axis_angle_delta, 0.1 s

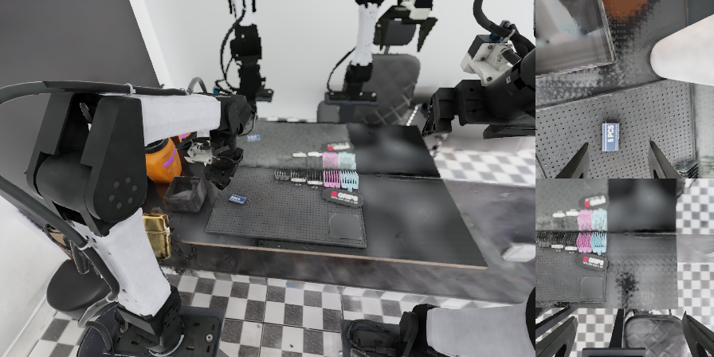R 275 -277 307, 47 -1 -88, -2 -100 0, 92. L 353 176 86, 20 21 -96, 96 -25 14, 49. Camera -79 -4 559, 68 10 -73, 9 -99 -5

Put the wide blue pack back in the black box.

right position: 0.0 0.0 0.0; rotation: 0.28 -0.90 -0.35 0.1; gripper: 9.2
left position: -0.3 -2.5 -3.1; rotation: -0.34 0.92 -0.20 3.8; gripper: 5.0
